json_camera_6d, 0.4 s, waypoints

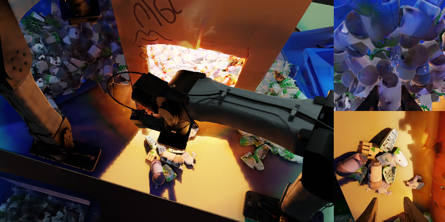R 23 73 653, -1 42 91, 30 -86 41, 39. L -247 -269 747, -14 16 98, 97 -17 17, 31. Camera 717, 0 -43 -90
{"right": {"position": [0.023, 0.073, 0.653], "rotation": [-0.955, -0.270, 0.121, 0.295, -0.865, 0.407], "gripper": 0.039}, "left": {"position": [-0.247, -0.269, 0.747], "rotation": [-0.188, -0.974, 0.128, 0.972, -0.165, 0.170], "gripper": 0.031}}

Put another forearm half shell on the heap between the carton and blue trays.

{"right": {"position": [-0.036, 0.065, 0.684], "rotation": [-0.709, -0.686, 0.164, 0.699, -0.654, 0.287], "gripper": 0.038}, "left": {"position": [-0.247, -0.269, 0.747], "rotation": [-0.188, -0.974, 0.128, 0.972, -0.165, 0.169], "gripper": 0.026}}
